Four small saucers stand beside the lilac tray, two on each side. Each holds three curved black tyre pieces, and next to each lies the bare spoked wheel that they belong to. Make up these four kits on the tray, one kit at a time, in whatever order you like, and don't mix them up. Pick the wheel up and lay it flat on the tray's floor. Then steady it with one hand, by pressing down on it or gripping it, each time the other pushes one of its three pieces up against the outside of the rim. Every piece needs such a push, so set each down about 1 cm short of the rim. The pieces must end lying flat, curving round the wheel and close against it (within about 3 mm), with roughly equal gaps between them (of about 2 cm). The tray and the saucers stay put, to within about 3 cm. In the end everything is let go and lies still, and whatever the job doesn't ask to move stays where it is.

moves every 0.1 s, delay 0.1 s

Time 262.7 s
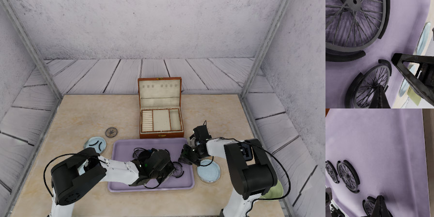C549 R519717357444582513579558479000 L514716344561570536560429537000

R501468511504499501500 L480531488493500512500
R500464509504499502500 L480531488493500512500
R506469495503499501500 L480531488493500512500
R513476483 L480531488493500512500
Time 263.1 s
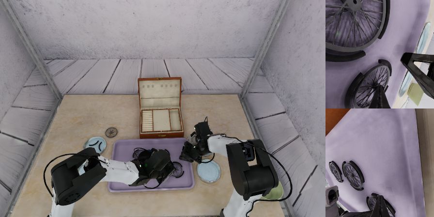C549 R520713358444582513579557479000 L514716344561570536560429537000

R517484471501500501500 L480531488493500512500
R519491463499499501500 L480531488493500512500
R510493462 L480531488493500512500
R501493464 L480531488493500512500
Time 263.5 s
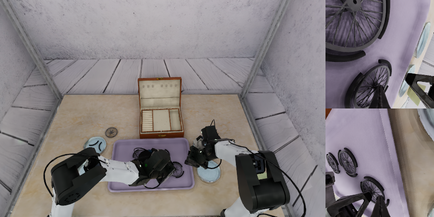C549 R526711349446583513580556477000 L514716344561570536560429537000

R495492464502498502500 L480531488493500512500
R493492466502499502500 L480531488493500512500
R488498473502499502500 L480531488493500512500
R485504481502500502500 L480531488493500512500
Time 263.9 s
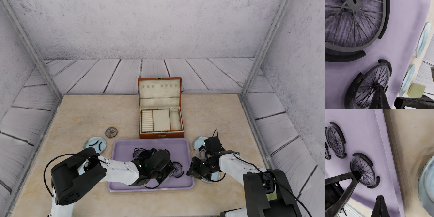C549 R526712337445583511580556479000 L514716344561570536560429537000

R488509492502501502500 L480531488493500512500
R493509503504502502500 L480531488493500512500
R496505511505503502500 L480530488493500512500
R496503511505502502500 L480531488493500512500
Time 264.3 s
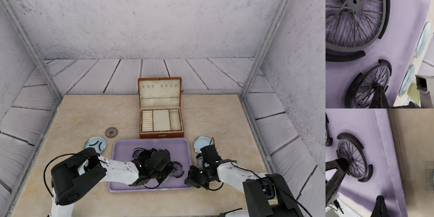C549 R524717331445583509580556478000 L514716344561570536560429537000

R497501508504501501500 L480531488493500512500
R499501504 L480531488493500512500
R500501502 L480531488493500512500
L480531488493500512500
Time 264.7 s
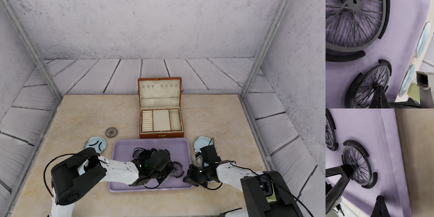C549 R523717333442581512578559480000 L514716344561570536560429537000

L480530488493500512500
L480531488493500512500
R499497506501502499500 L480531488493500512500
R496494512503502498500 L480531488493500512500
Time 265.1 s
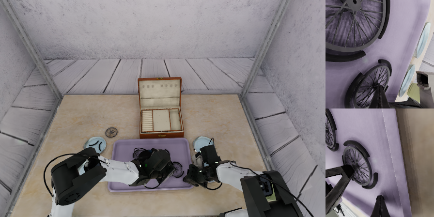C549 R523717333442581513578559480000 L514716344561570536560429536000

R495494514503501498500 L480531488493500512500
R494494515503501499500 L480531488493501512500
R495494514 L480531488493500512500
R495494513 L480531488493500512500
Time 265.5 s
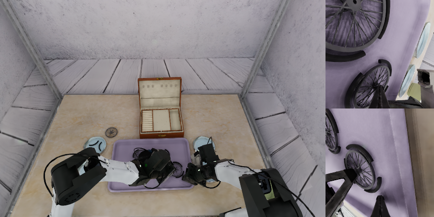C549 R521717335443581513579558480000 L514716344561570536560429536000

R495494512 L480531488493500512500
R495494512 L480531488493500512500
R496494511 L480531488493500512500
R496494511 L480531487493500512500
